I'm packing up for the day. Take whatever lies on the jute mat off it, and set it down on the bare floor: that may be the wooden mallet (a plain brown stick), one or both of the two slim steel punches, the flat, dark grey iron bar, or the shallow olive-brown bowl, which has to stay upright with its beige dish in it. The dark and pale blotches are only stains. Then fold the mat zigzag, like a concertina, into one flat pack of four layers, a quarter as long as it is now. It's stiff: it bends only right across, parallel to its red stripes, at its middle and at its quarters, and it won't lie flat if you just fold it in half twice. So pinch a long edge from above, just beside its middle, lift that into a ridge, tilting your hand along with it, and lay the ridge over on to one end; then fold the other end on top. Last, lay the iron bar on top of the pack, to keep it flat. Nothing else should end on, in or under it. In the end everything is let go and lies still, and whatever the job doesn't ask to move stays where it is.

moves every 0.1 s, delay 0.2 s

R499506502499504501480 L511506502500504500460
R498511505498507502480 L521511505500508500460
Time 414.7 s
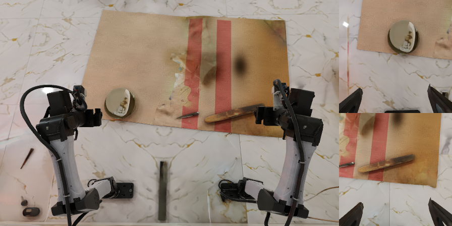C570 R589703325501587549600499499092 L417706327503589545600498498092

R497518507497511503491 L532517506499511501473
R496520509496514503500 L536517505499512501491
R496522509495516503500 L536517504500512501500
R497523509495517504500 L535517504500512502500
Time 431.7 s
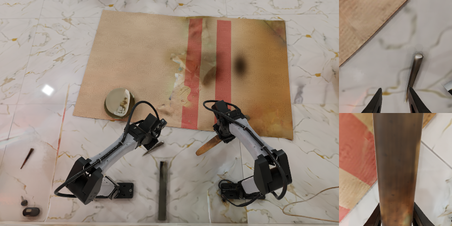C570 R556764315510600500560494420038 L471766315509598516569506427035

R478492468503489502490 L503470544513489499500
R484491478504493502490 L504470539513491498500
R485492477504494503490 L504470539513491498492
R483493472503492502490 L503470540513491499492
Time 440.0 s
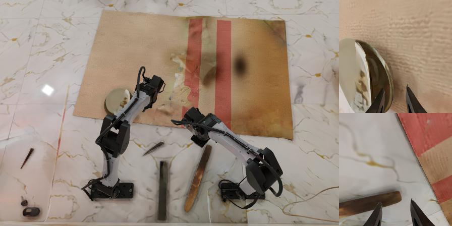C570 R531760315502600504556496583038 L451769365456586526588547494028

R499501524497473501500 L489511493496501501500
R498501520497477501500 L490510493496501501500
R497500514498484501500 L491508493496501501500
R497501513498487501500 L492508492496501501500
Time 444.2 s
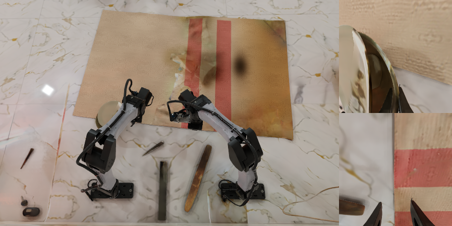C570 R522765331501600499512501599038 L439763338456589513590544497007

R486510500 L485489474507495505495
R485513500 L482490467506494505495
R487511499 L486489479507495505495
R490511498 L487490479506495505495
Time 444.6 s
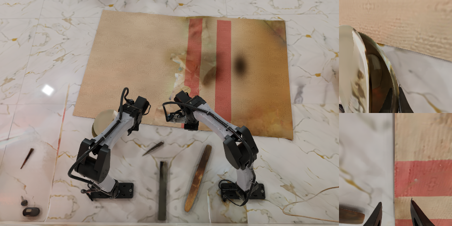C570 R519768331501600499512501599038 L436763327456589511590544503007

R492511498 L485492472505495506495
R494514497 L482493465505495506495
R496514494 L485492476505496506495
R498516491 L486499480505496505495
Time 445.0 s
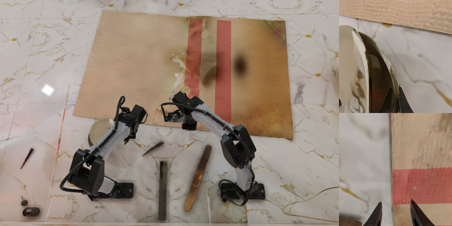C570 R517770333500600501513499599038 L432763317455589510589544508007

R499517489498499498500 L486505480504496506495
R500516489498499497500 L487506481504497506495
R500516489498499497500 L491508492505498505495
R500515490 L494510501505499505495
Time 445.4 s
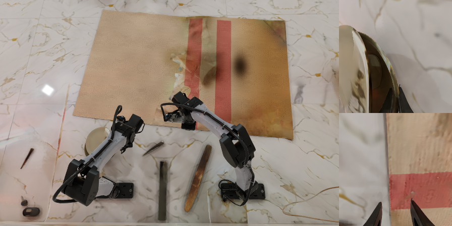C570 R517772333499600501512499599038 L429766308454589507589545512007

R501515490 L494511503504500506495
R501513490 L494506502502501507495
R501514490 L493506501501501507495
R501515490 L494506503502501507495
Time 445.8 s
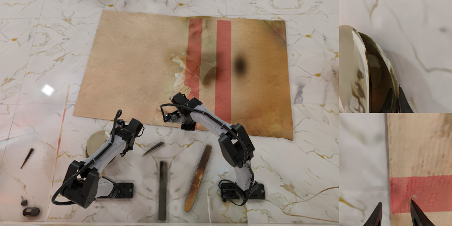C570 R516773333500600501512499599038 L429770307456589510589543515007

R501515490 L493506503501501507495
R501515490498500498500 L493506502501501507495
R501515490 L494508501501501506495
R501515490498500498500 L495510500500501506495
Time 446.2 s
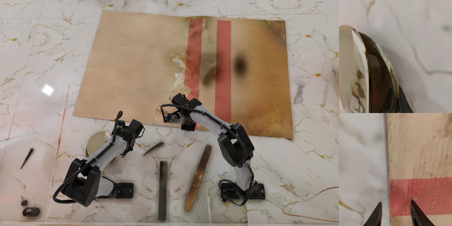C570 R516775333499600501512499599038 L428772308454588511589544515007

R502514489498500497500 L496509499499501505495
R501512490498499497500 L497508498498500504495
R501511490498499498500 L499506497498500502495
R501510490 L499506497
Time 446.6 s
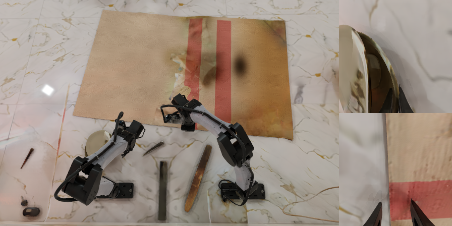C570 R516776333500600501513499599038 L427773308452587512587547515007

R501510490 L500506497
R501509490 L500506497
R500507492 L500505497
R500506492 L500503497
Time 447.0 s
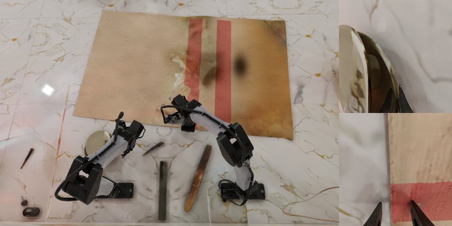C570 R517777333500600501512499599038 L427773308450586512586548515007

R500506492 L500503497
R500506492498500499461 L500503497
R500506492498500499461 L501502497
R501506490497500499488 L501502498
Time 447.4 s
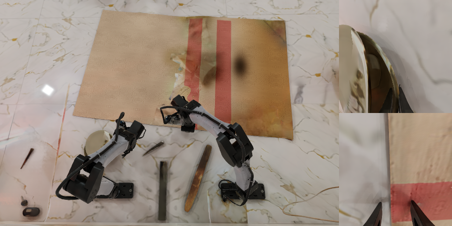C570 R516777333501600503512497599013 L427774308449585512586549515007

R502506492497500499491 L501502498
R502506492497500499491 L501502498
R502506492497500499491 L501502498
R502506492497500499491 L501501498
R502506492497500499491 L501501498
R502506492497500499491 L502502498
R502506492497500499491 L502501499
R502506492497499499491 L501501498
R501506492497499499491 L501501499
R501506492497500499491 L502501499
R502506492497500499491 L502501499
R502506492497500499491 L502501499
R501506492497499499491 L502501499
R502506492497499499491 L502501499
R502506492497500499491 L502501499
R502506492497500499491 L502501499
R504498493497499503491 L501501499500500499523
R507490494498499507491 L501501499500500499523
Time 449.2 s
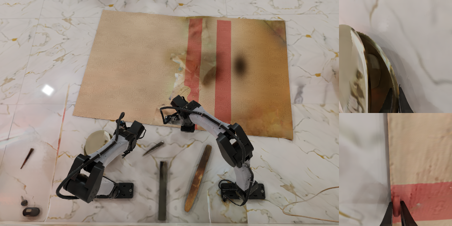C570 R516777333501600503513497599010 L427774308449585512586549515007

R512476496498499514491 L500492504502501502514
R513462499499499520491 L498482512505502507500
R508461505501500520491 L498481514506502507500
R504450511505501524491 L501477519508502506500
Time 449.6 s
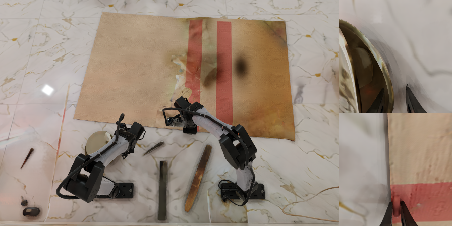C570 R521777329496600498510502599010 L429776303455589504589544513028

R505445512506502526491 L501474520509502507500
R505451512506502522491 L500476521510502507500
R506452512507502521491 L499470522510502507500
R507453511507503520491 L498464520510502507500
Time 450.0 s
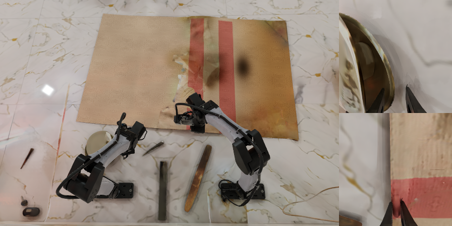C570 R524767329477597499510504599010 L431774303456590503589544513028

R512447511507503524491 L500454526511503504500
R514441511508503527491 L500448530513503502500
R515441510508503526491 L505455543514501495500
R513444507508503524491 L507466552513501490500
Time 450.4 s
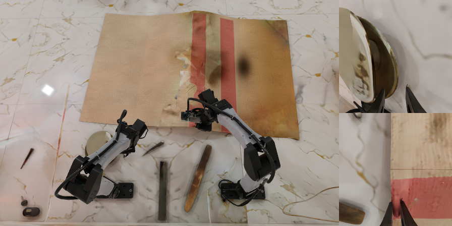C570 R528758330460592501509503600010 L433765304456590501589543513028

R507456505506502518491 L501477542510501494500
R507455504506502518491 L502485541508502494500
R509452503506502521491 L504490544507502492500
R509452504507502520491 L502489543508501493500
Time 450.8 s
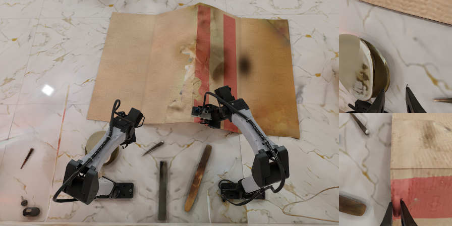C570 R531749331446584504510502599010 L438761314471596505594527518028

R507453504507502520491 L502490544508501492500
R507454503507502519491 L504491547508501490500
R505458502506501517491 L501490543508501492500
R505454502507501520491 L502490543507501491500
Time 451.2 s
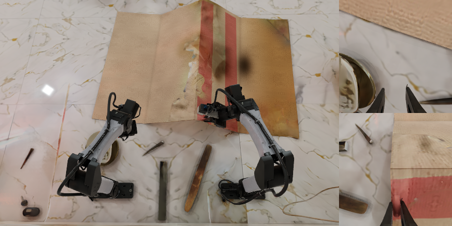C570 R535743332435576506511501599010 L442762326489599508597509522028

R505449502508501523491 L504490547508500489500
R503450502508501522491 L502490544508500492500
R501450502508501522491 L502492542507500491500
R500451501508500522491 L504493546508499490500
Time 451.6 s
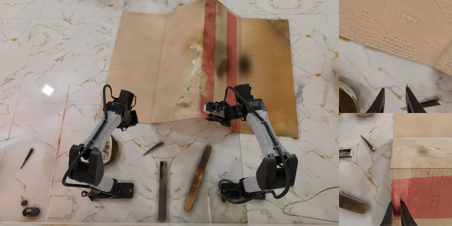C570 R538737332426567508512501599010 L447763336507599509597491525028

R499454500508500520491 L501493543508499492500
R498449499509499523491 L500502539507499493500
R497446499510499525491 L499508539508499493500
R497449498510499523491 L496506533507499497500
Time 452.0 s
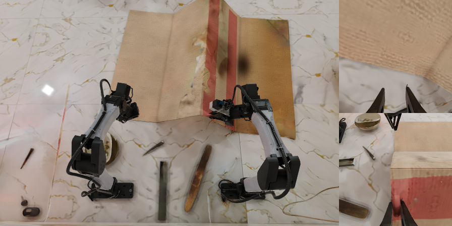C570 R539733333419558510513501599010 L452764346523597511593474527028

R495451497509498521491 L491509522505500502500
R495454497509498519491 L489509518507500505500
R496455498510499517491 L486512516507500507500
R498458499510499515491 L484513509504499508500
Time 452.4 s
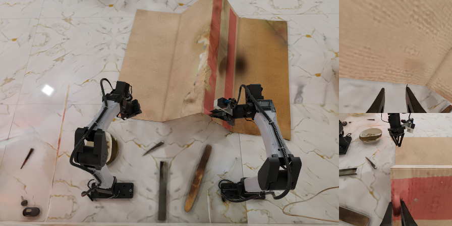C570 R538728333412547511513502599010 L455769352533593514590464526028

R499461498509499513491 L482515506502499509500
R499463498509499511491 L482513507503499510500
R499464498509499510491 L482512507503499510500
R500465498509500509491 L482508507503499510500
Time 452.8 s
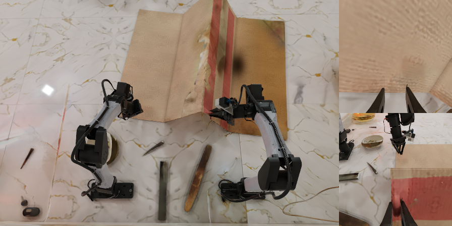C570 R538727333410542511513502599010 L455773352534593515589463526028

R500465498509500509491 L482508507503499510500
R499468498509499509491 L482509507503499510500
R497475498508498507491 L481511507503499510500
R497480500507498506491 L481513506502499510500
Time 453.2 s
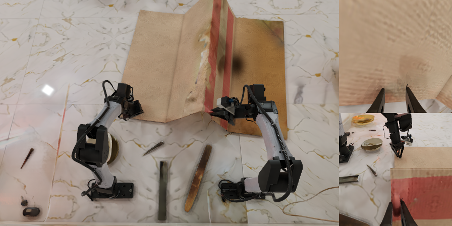C570 R539723333409539513515501599010 L455775353535593515589463526028

R498485500505498504491 L480511505502499511500
R499489501504499503491 L480509505502499511500
R499491501503499501491 L479507505503499511500
R500492501503499501491 L479507506503499512500
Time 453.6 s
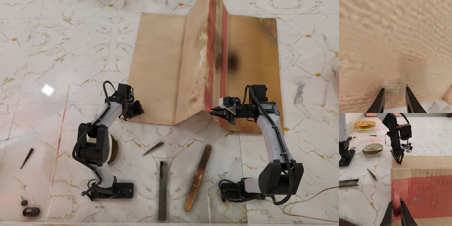C570 R538720332407535513514499599010 L456776353536592515589462525028

R500493501503499501491 L478507506503499512500
R500495501 L477507506502498513500
R500496501 L477508505502498513500
R500496501 L477508506502498513500
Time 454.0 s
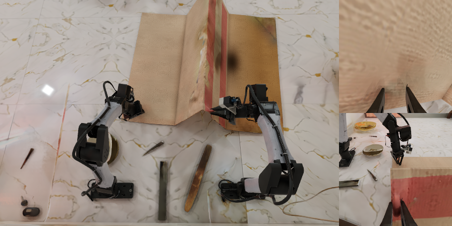C570 R538719332407535513513498599010 L457776353537592515588460525028

R499497501 L477508506502498513500
R499497501 L477508506503498513500
R499498500 L477508506502498513500
R499498501 L477508505502498513500
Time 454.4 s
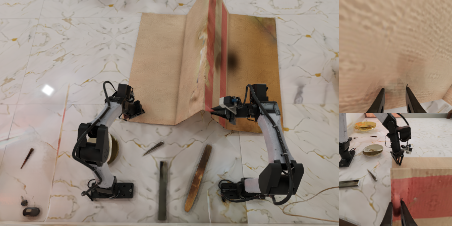C570 R538719332407534513513498599010 L457776353538591515588460525028

R499498500 L476508506502498513500
R499498500 L476508506502498513500
L476508506502498513500
L476508506502498513500
L476508506502498513500
R500500500500500500491 L500500500500500500500
hold
L497501501
R501506500499501497491 L493502503501499504500
R502509501498502496491 L491502504501499506500
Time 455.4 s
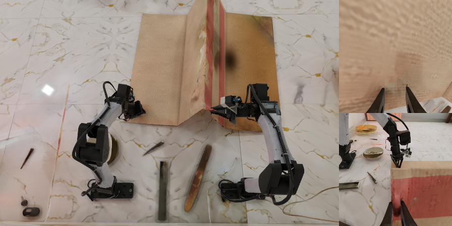C570 R538716332406531513512496599010 L459775352542590513586456525028

R503510501496502496491 L490502504502498506500
R503510500495502496491 L490502505502498507500
R502510500495502496491 L490501504502498507500
R502510500496502496491 L491501505502499506500
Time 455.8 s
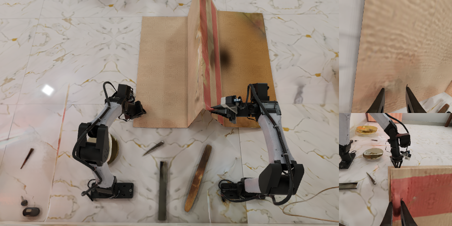C570 R538716333406530513512494599010 L459776351542590513586456525028

R502509500496502496491 L493500504502499504500
R502509500496502496491 L496499504502499503500
R502509500496502496491 L496499503
R502509500496502497491 L496499503
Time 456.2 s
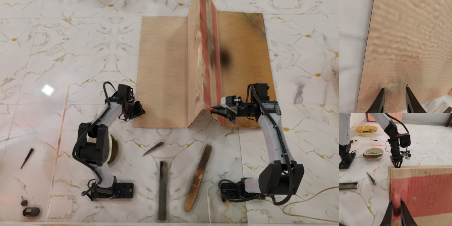C570 R538716333406530513512494599010 L458776352540591513587458525028

R502509501496502497491 L496499503
R502509501496502497491 L497499502
R502509501496502498491 L498499502
R502508501496501498491 L498499501
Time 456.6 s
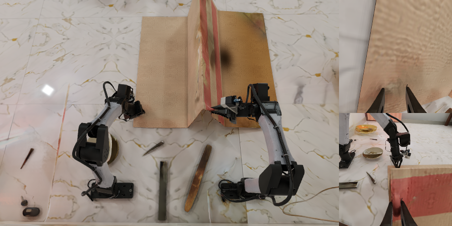C570 R538716333406531514513494599010 L457776352539591514588459525028

R501508500497501498491
R501508501497501498491
R501507500497501499491
R501506500497501499491
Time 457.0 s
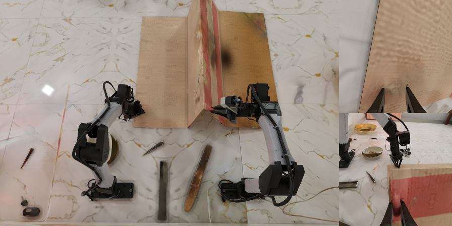C570 R538716333406532514513494599010 L457776353538591515588460525028

R500506500497500500491
R500505500497500500491
R500505500
R500504500
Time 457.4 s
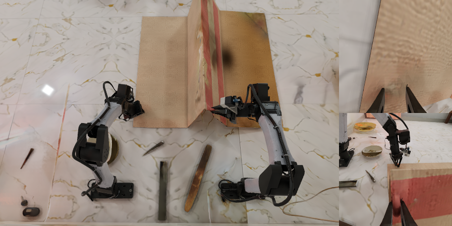C570 R538717333407533514513494599010 L456776353537592515588460525028

R500504500
R500504500
R500503500
R499502500
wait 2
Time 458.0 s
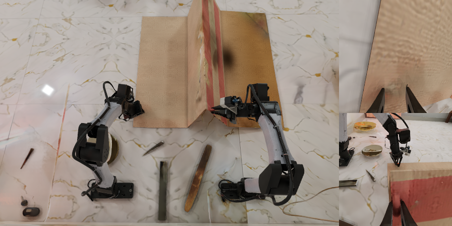C570 R538718333407534514513494599010 L456776353537592515588460525028

hold
L501501499
L501503500
L501504499
L501506499
R489497502497501498491 L501506499
R477494504495502496491 L500506498
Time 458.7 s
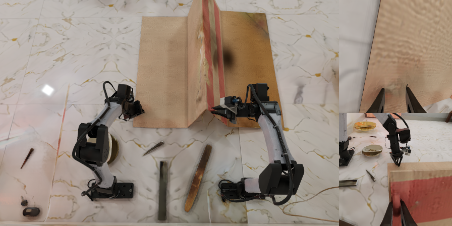C570 R538718333407534514513494599010 L456776353537591516588460525028

R465494505493502495491 L501506497
R461493505493503494491 L501506496
R474495504494505494491 L501506496
R475497505494506493491 L501506496
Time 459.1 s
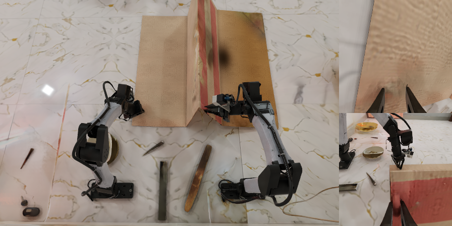C570 R527716334407535510510497599010 L456776353537591517588460525028

R471498508495506493491 L501506496
R471499508494507493491 L501506496
R468502510493507493491 L500506497
R466504512493506493491 L500506497
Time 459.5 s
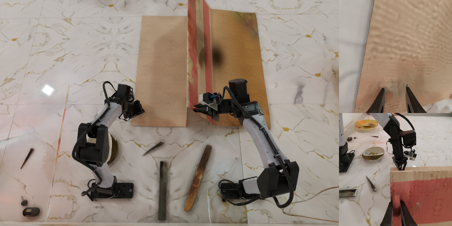C570 R517716334409539510509497600010 L456776353537591517588459525028

R462507513493506492491 L500498497
R463510514493507492491 L499489497
R469510514494509492491 L499483498
R472511515494509491491 L488474503
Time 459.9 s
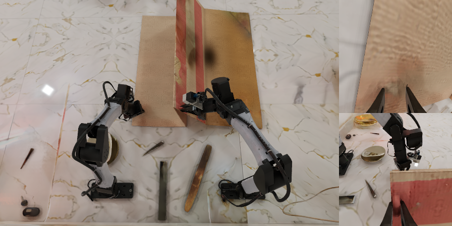C570 R503718335411545506507499600010 L456776353537591516588460525028

R474513514495509491491 L477465511503501499500
R480512515495508492491 L476461519507501499500
R481513515495509491491 L474457524510502498500
R478516515496509489491 L469458523511502500500
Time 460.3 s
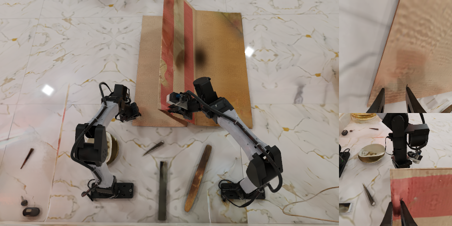C570 R491722336414551506506500600010 L450774348537593507588463530028

R474516514496509489491 L466457522511503499500
R477513513496508489491 L465456519512504502500
R480508513497508491491 L464455516512505505500
R482503513498508492491 L465456513512505507500
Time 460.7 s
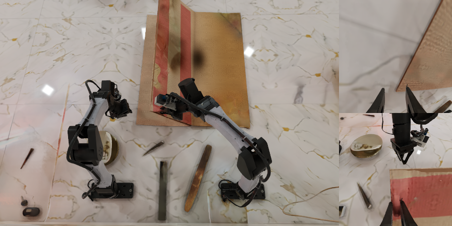C570 R482733337422563505507501600010 L438769351536593508588464531028

R481507512499507490491 L463458510513506512500
R480513511499506488491 L461460504514506517500
R483511510500506490491 L468464503513506516500
R487516510500505490491 L466466498512505519500
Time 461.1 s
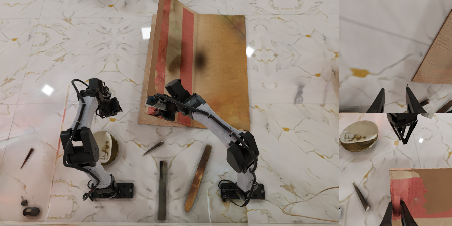C570 R476740338433574504510503599010 L427762350528595511591470527028

R489521507499504489491 L463471490509505522500
R491528505498503487491 L460473485508505524523
R494535505498503486491 L459472485508505525523
R496526506500503489491 L467475491507504520511
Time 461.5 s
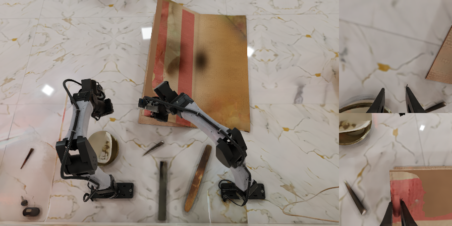C570 R472750338444583504511503599010 L418756346511598517597485521039

R499525507501503490491 L478480497506503513500
R501526506500503490491 L487484502505502508500
R499518507501503494491 L493486503504501505500
R500519506501502494491 L495485504505501503500
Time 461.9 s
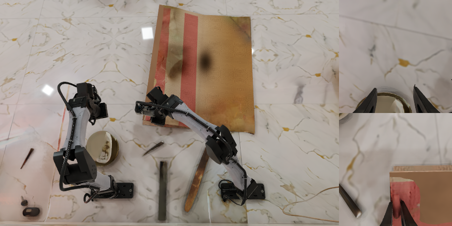C570 R472763337459591501512504599010 L411754343498598519598499517050

R501516505501502495491 L496485505505501503500
R500513505501501496491 L497485505505500502500
R499510505501501497491 L497487505504500502500
R498507505501501498491 L498490504504500501500
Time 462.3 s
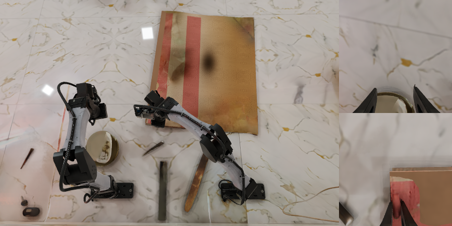C570 R474772337469595501513503599010 L410753343496598520599500517050

R496503506501501499491 L498492504
R494497506 L499494504
R494498506502500501491 L499496503
R495501506501500500491 L500497503
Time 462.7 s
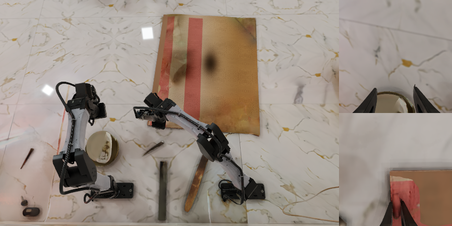C570 R475776336473596500513504599010 L410751343495597522599501517050

R496504506 L500498503
R497507505501500499491
R498510504501500498491
R498510505
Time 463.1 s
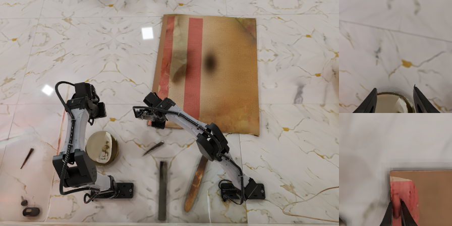C570 R475776336473596500514504599010 L410750344495597523599501517050

R499509505
R500509505
R500509505
R500509505
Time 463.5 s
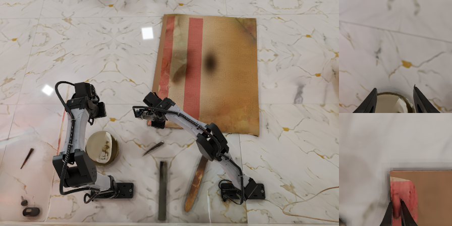C570 R475776337473596500514504599010 L410750344495597524599501517050

R500510505
R500509504
R501509503
R502509503
R502509502
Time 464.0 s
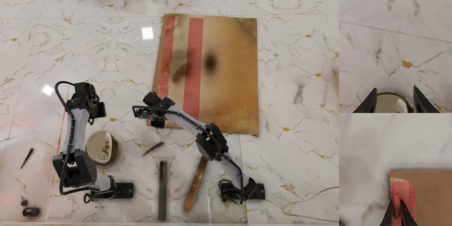C570 R474776337473596500514504599010 L410750344495597524599501517050

R502509502
R502509502501499498529
R502509502501499498529
R502509502501499498519
R503510501501497497500
